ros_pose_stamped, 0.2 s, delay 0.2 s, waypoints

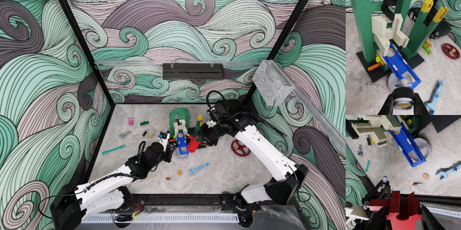R 243 -74 253, 14 53 -84, -42 -74 -53, 46. L 238 64 179, 68 -55 -49, -47 -83 29, 27. Camera -126 57 887, 64 0 -76, 0 -100 0
right_pose: {position: {x: 0.2432, y: -0.0743, z: 0.2531}, orientation: {x: -0.932, y: 0.226, z: -0.005, w: 0.284}}
right_gripper: {position: 0.0456}
left_pose: {position: {x: 0.2382, y: 0.0636, z: 0.1788}, orientation: {x: 0.849, y: -0.149, z: 0.443, w: 0.247}}
left_gripper: {position: 0.0270}

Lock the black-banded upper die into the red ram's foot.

right_pose: {position: {x: 0.2433, y: -0.0703, z: 0.2591}, orientation: {x: -0.929, y: 0.228, z: -0.002, w: 0.292}}
right_gripper: {position: 0.0000}
left_pose: {position: {x: 0.1982, y: 0.0537, z: 0.2088}, orientation: {x: 0.810, y: -0.033, z: 0.466, w: 0.355}}
left_gripper: {position: 0.0000}
